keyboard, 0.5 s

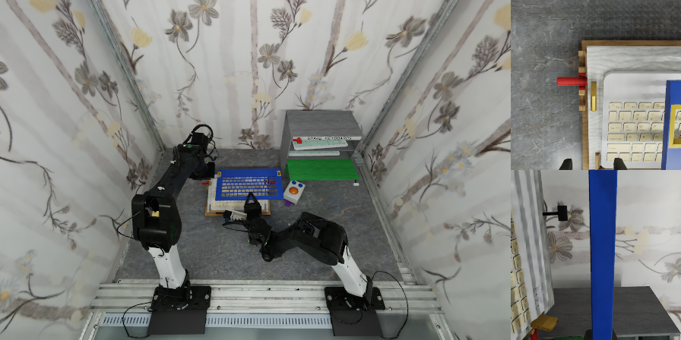R -7 741 456, -13 -3 99, -1 -100 -3, 7. L -200 717 534, 0 94 33, 100 -1 2, 25. Camera 878, 1 78 63, 100 -2 0

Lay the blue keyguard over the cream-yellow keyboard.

R> a35 f9 x7 L> x1
